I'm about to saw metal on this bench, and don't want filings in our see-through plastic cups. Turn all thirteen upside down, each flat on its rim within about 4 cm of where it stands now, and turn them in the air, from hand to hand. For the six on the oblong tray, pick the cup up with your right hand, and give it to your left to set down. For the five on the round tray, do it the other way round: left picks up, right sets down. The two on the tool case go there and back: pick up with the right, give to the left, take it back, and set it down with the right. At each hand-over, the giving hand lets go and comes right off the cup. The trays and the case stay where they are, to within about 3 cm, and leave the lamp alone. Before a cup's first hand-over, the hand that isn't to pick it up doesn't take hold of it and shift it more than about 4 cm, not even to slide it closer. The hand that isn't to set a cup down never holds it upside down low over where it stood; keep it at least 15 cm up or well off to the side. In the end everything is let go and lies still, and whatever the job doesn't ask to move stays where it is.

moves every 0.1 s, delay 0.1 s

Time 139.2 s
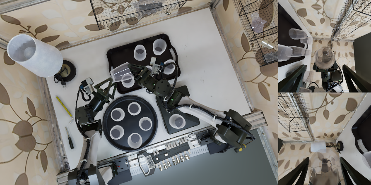C583 R488685302423510563509599496076 L472686286557501582494400505094

R499502500
R499502500
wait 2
L503500509500498500500
L506500518
L508499525500496500500
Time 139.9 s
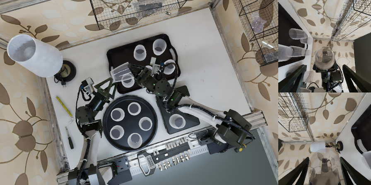C583 R488685302423510563509599495076 L474688287557502582494400507094

L506494528501495500500
L502490523502495500500
L500490519503495500500
L497491513502496500500
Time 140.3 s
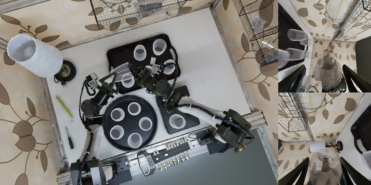C583 R488686302423511563510599495076 L477688294555503583494400507094

L497492509502497500500
L497491506502498501460
L498490505503499501460
L499490505503499501460
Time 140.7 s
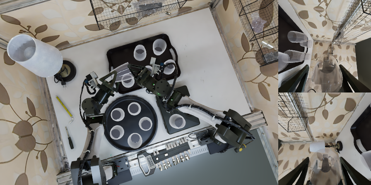C583 R488687302423512563511599495076 L476688295553503585494400507064

R500495500 L499493503502500500460
R500495501 L499493503502500500460
R500495501 L499493503502500500460
R500496500501500501519 L499494502
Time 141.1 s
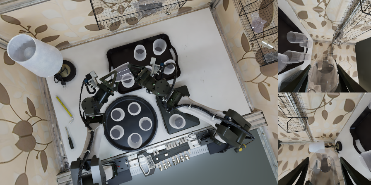C583 R488687302424511563511599495076 L476688296554503584494400507064

R500497500501500501519 L499495502
R500498499500500501517 L499496501
hold
hold
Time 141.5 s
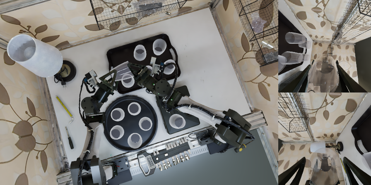C583 R488685303423509563509600496093 L476687296553502585494400506064

hold
R505501496
R509501493
R520500485 L500501505500500505490
R529496478 L501504510499499510490
R534494485502498494500 L501506519498499518490
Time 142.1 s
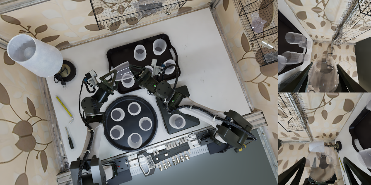C583 R492688299423512563511599495094 L476687297553503585496400506064

R533495496505496489500 L503510524497498524490
R533504513507494479500 L503520528494498530490
R536520525508493469500 L502530529492498534490
R536532533508491460500 L500538529489498538490
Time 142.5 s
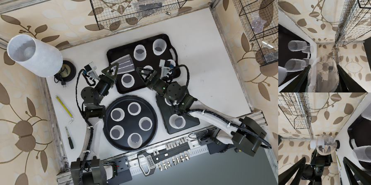C583 R502685300422517561523597502094 L477685307550514586520402504064

R532532535509488456500 L499543528488498541490
R531531537510485454500 L498546524486499544490
R531540539510484451500 L496548520485499546490
R533554540508484448500 L493551515484500547490
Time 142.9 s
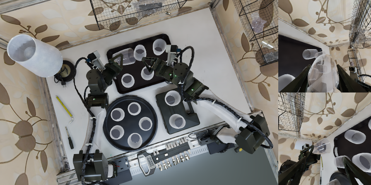C583 R510687316428537559556580518094 L478693318537537585555417512064

R535561539506484447500 L490552511483501548490
R537559536505484448500 L488551509482502547490
R539555535506484449500 L486548507482502547490
R539552532506486452500 L485542506482502544490
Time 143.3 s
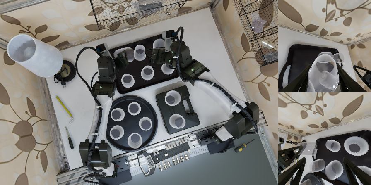C583 R518700331443561555582545535094 L478704325518559579584449519064

R539551530505488454500 L484537504481502542490
R537548525504490459500 L483532503482502536490
R534543521502492465500 L483528501483502532490
R528531512500495475500 L485524494486501522490
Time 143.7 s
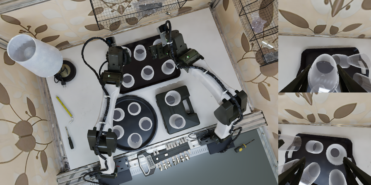C583 R525712340462574555588510547094 L475711331497569572596483521064

R523520506499498484500 L488518490489501515490
R518512501498500490500 L491513488491501509490
R515509501498501493500 L495508491494501506490
R513508501498502495500 L496506493495500504490
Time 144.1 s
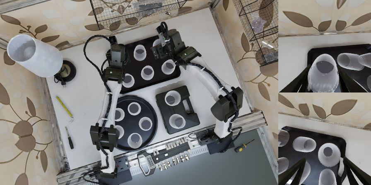C583 R527715341468577555586500551094 L473714330490573568598494521064

R512507502498502496500 L497507494496500503490
R510506502498502497500 L498506495496500502490
R507505501 L499505497
R504505500 L500503498
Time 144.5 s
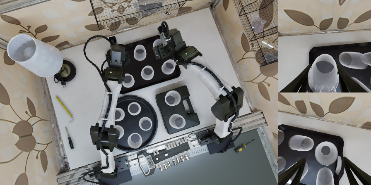C583 R530716342471579554587498549094 L472715329488575565598497521064

R500504499 L501502499
R499503499
R499502499
hold
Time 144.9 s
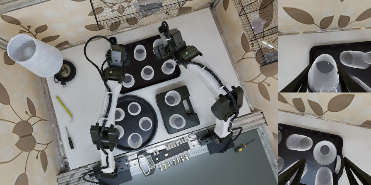C583 R531717342472580554587498549094 L472716328488576564598497521064

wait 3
R498510506 L501509502499500501490
R496520511499500499500 L501519503496500503490
R493531515 L501530504494500504490
R492536517498500499500 L501537502492500505490
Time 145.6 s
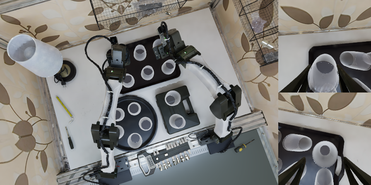C583 R530722343473581552587497549094 L473719330487576563598499521064

R494529513 L500534499492500505490
R495518512 L499525498493500504490
R497505510503500502500 L498513498495500503490
R497499509503500502500 L498505499497500502490
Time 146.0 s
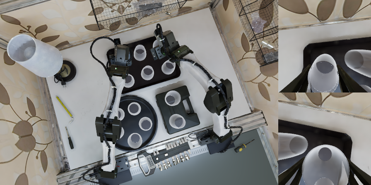C583 R529732345475583550587497549094 L474729330485580558598504521064

R498499507502500502460 L498503497498500502514
R499500505502500501460 L498504496498500502513
R499499505502500501460 L498504496498500502512
R499499505502500501460 L498504496
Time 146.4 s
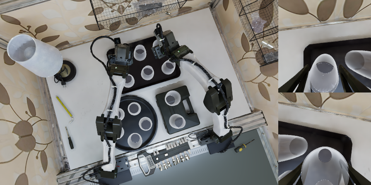C583 R529732346474583550587497549074 L473729331484580558598505521075

R499499505502500501460 L498504496
R499499505 L499504496
R499490504 L499497495
R500480503502500502490 L500489494
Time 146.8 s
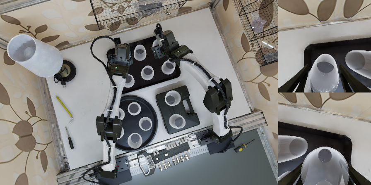C583 R528732346474582551587497549075 L473729330483580557598506521075

R500470502503500503490 L501477493
R501462501504500503490 L502465493
R501450499506499504490 L505455488504499494500
R500435499508499506490 L506451481506497489500
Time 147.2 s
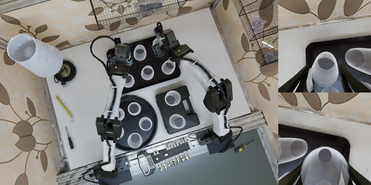C583 R528730347474581552587497549075 L473726328483582555598507520075

R500437489508500513490 L509446473509495481519
R500445479508501521490 L512437475515492475519
R499451471503501529490 L515436476520490468510
R493454472499502536490 L518438477523489464500
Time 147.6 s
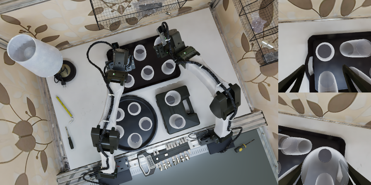C583 R530720341466576555588505548075 L476715316493582557596490526094

R485445478495502542490 L519444477524489460500
R482438477492501546490 L519445478526488458500
R479431475489500549490 L521446479528487455500
R478430471487499551490 L523445480529487454500
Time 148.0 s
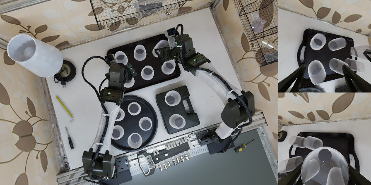C583 R528711335442564550581541541075 L482708304510571570583455533094

R478434467485499551490 L527446483531488453500
R478438464483498550490 L530447484532489453500
R478446462482497549490 L534450488533490454500
R479450461482497548490 L537451491533491455500
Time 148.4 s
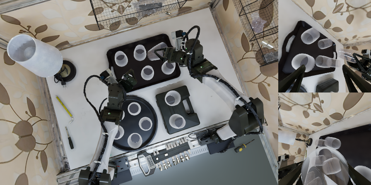C583 R523701326420542543556579526075 L489704296522548585554421530094

R481458460483496545490 L535452496533491457500
R482461460485496543490 L529453497533490459500
R481462461489495538490 L522458500530490464500
R483463464492495534490 L516468499526491468500
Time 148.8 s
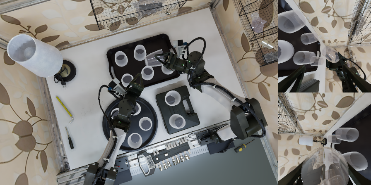C583 R519700316410520538524597505075 L502699294527518595521403512094

R488465475497495524490 L506470499519493477500
R493472485500496516490 L498470499515495484500
R496479491502497510490 L494472498511497490500
R497486491502497506490 L495480498508499493500
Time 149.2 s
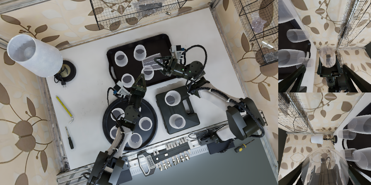C583 R517693312407505537506600502075 L504695294522502597506400500094

R497492491501497504490 L497487498505500495500
R497495491501497502490 L498490497504501496500
R497496492 L499493497502501497500
R497496494 L500495498
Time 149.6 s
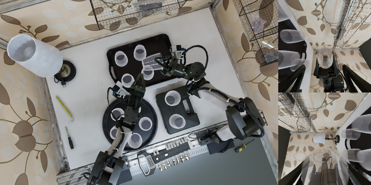C583 R516691311406502535503600502075 L504693294522497598502400497094

R498497496 L500496499
R500497498 L500496499
R501497499 L500496499
R501497500 L500496499
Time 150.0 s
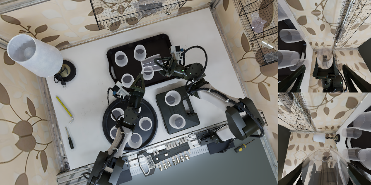C583 R516692310406502534503600503075 L504693294522497598501400497094

R501496500 L500497499
R501496500 L500497499
R501497500
R501497500
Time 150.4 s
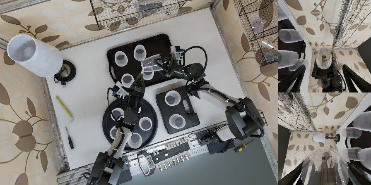C583 R516691310406502534503600503075 L504691293522496598501400496094

R501497500
R500498500
hold
hold
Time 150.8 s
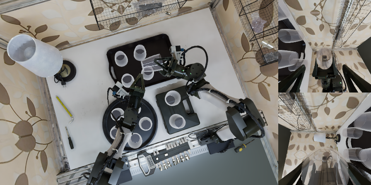C583 R516690309406501534502600503075 L504691293522496598501400496094

hold
L502501510500502501500
L505500520500504501500
L507499532500505501500
L509501541500506501500
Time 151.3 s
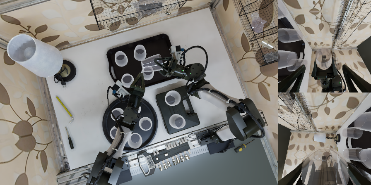C583 R516690309406501534502600503075 L505689297524494597500400494094

L510507539498507502500
L510510535497507502500
L508511526497506502500
L507510521497505501500
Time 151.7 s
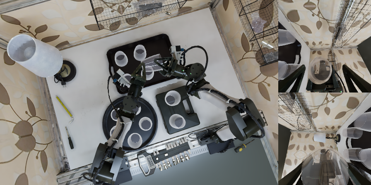C583 R516690309406501534503600504075 L507688307530494595501400494094

L504511514497503501500
L503510511
L501510509498501500460
L501509509498500500460
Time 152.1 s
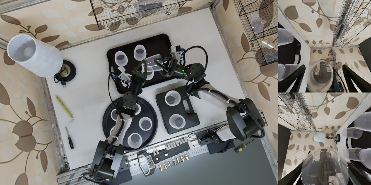C583 R516690309406501534503600504075 L508689309533496594501400495075

L500508509499500500460
R500502500 L500502508501500500460
L500502507501499500460
R499502499 L500502504501499500460
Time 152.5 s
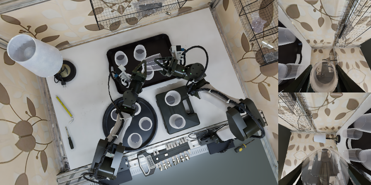C583 R516690310407501536503600504075 L508691310534497594501400497060

R499501497499498500521 L499501502
R498501496498498501521
R498501496498498501518
L500498500
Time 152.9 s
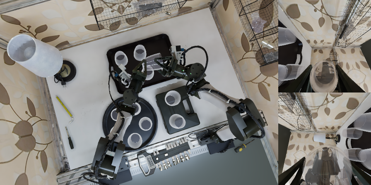C583 R516690309406501534503600503094 L508692311533498594501400497060

R502501503 L500495499
R502501504 L501495499
R507501502 L501495499
R513501500 L501495499
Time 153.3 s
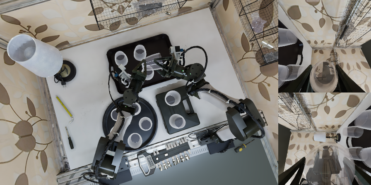C583 R516690309406501533502600502094 L508692311533498594502400497060

R525501495 L502494504501501504490
R535497491 L503493508502502508490
R537491487509500499500 L505494513502503515490
R533490483516498498500 L506500516501504521490
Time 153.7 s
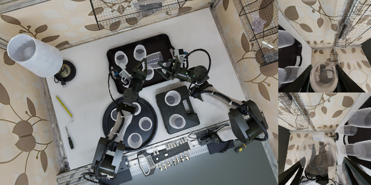C583 R524693306406503534504600501094 L509688313533496594507400493060

R525493478525495495500 L509510518499505527490
R521496474531493492500 L510521519497505532490
R518496472538492490500 L512531520496506537490
R516495470543491489500 L514535521496506540490
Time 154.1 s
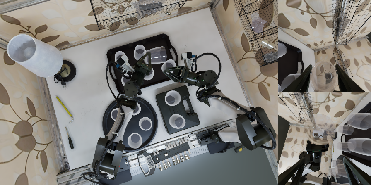C583 R531693298404502529509597523094 L512685319537500593532406487060

R514496468547491488500 L515537521497507542490
R513499467549491487500 L516537521497508543490
R512503467549491486500 L518538520497508544490
R511507467548491485500 L519539520497508544490
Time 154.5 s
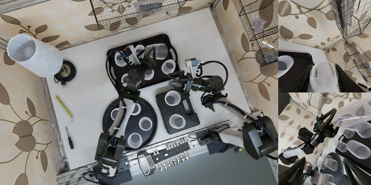C583 R534691287402501520514575564094 L515690328538512592565426483060

R511512468547491484500 L520540519497508544490
R511516467547491484500 L521541518496508544490
R511521468545491484500 L519542517496507542490
R510526469543491484500 L516541516496505541490
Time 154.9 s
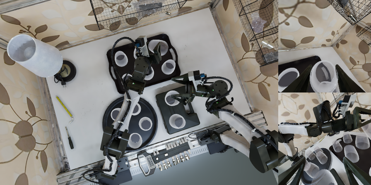C583 R538691277401506514515534593094 L522695336538524589587457475060

R509530472540492484500 L513540513496504537490
R509533475538492485500 L511538512496504534490
R506536476532493487500 L508535508495503529490
R504538478527493488500 L506532506495503524490
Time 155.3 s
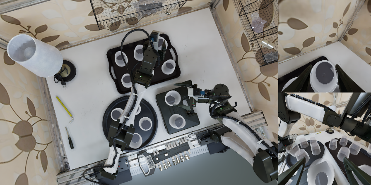C583 R540698270401513510509493599094 L526699343532533589595487470060

R502529485517496492500 L502528501494502516490
R502517494510498494500 L500524498494501510490
R502509499505500497500 L499521496494500506490
R501506500502500497500 L500517497495500504490
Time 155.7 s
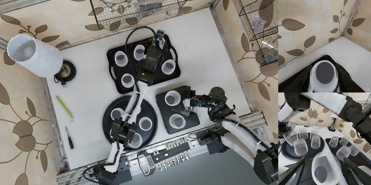C583 R541704266402517508504478597094 L526703343529538588595498469060

R501505499 L501515497496500503490
R501505500 L502514497496500502490
R501503500 L502514498497500501490
L502511498
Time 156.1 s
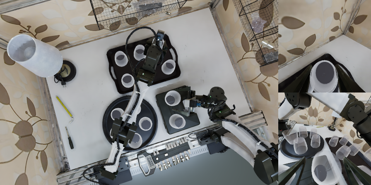C583 R541705266402519508504477597094 L526705343529540587595499469060

L501507499
L500503499
R500498501
R499498501
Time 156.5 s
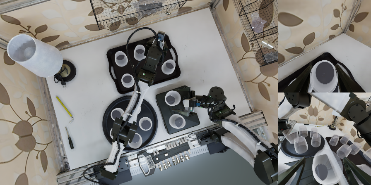C583 R541706266402520508504478598094 L527706343529541587595499469060

R499497501
R499497501 L500502499
R499497501
R500498501
L500496500
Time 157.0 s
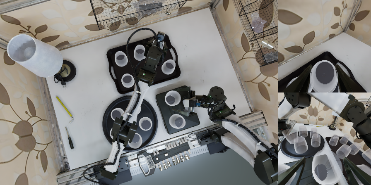C583 R541705266402520509504478597094 L526708342528542586595499469060

L500495501
L500495501
R498507501496500499500 L501504502499500500490
R496516502492500497500 L501513503497500502490
R495527504488500495500 L502527504495500503490
R495535505485501493500 L503540505492500505490
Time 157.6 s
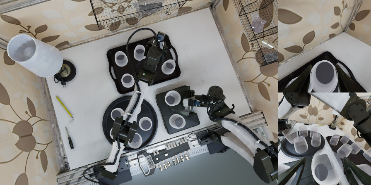C583 R540709267403523507503483599094 L527709343528543586595499469060

R496535506486501493500 L503547503490500506490
R497533505489501495500 L503547502490500506490
R497525503493500497500 L501536500491500505490
R498519502495500498500 L500525500493500504490
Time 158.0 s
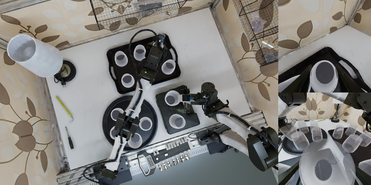C583 R539720268405531504503497600094 L528723344526551582595501470060

R499511501 L499514499496500503490
R499508500 L499508499497500503490
R499505500499500500460 L499506499498500502514
R500505499499500500460 L500505499498501502513
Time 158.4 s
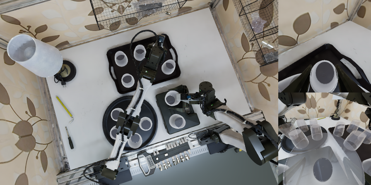C583 R539723269405531504503498600075 L528725345525553581595501470060

R500504498499500500460 L500506499498501502512
R500504498499500500460 L500506499
R500504498498500500460 L500508498497501502500
R500505498498500500460 L499512497497501502500
